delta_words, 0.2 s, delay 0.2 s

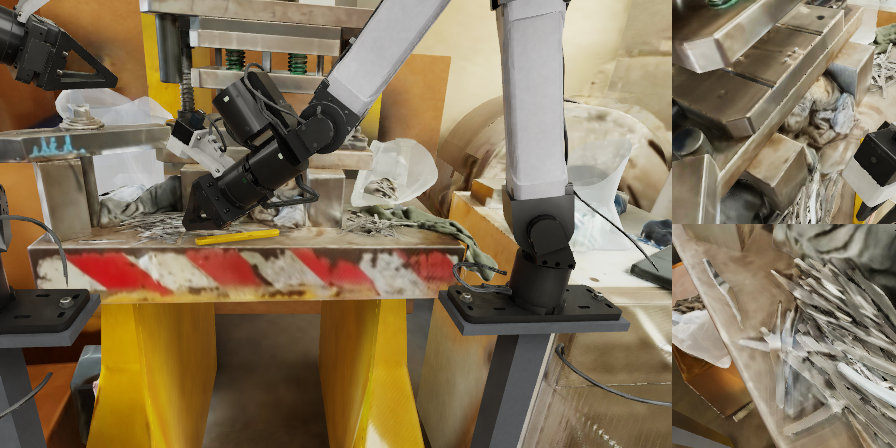R -186 228 562, -73 62 28, 36 1 93, 16. L -289 41 560, 67 38 64, 63 16 -76, 29. Camera 274, 2 37 93, 100 -6 0

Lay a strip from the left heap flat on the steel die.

R left 26 up 2 away 6 tipleft 1 close 1 L right 0 tipaway 0 open 1
